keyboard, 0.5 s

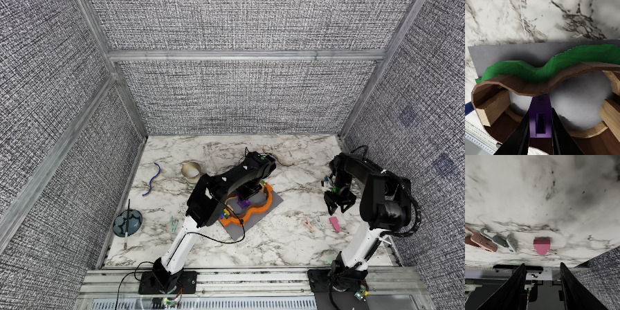R 434 818 375, 7 92 -39, 98 0 18, 49. L 49 825 442, -21 98 -1, 77 17 61, 26. Camera 880, 0 77 64, 100 0 0

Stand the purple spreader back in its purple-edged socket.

L> a3 f2 s5 i6 l2 x26
